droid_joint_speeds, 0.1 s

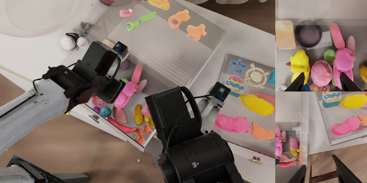R joints 45 92 92 -75 22 52, 283 -59 217, 44 -10 -89, -19 -98 2, 54. L joints -11 88 53 -29 -2 0, 345 185 70, 43 -6 -90, -18 -98 -3, 63. Camera 153 7 779, 27 13 -96, 43 -91 0

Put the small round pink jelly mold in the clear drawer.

[0.00, 0.00, 0.00, 0.00, 0.00, 0.00, 0.42, 0.11, -0.16, 0.86, -0.98, 0.05, 0.11, 0.33]
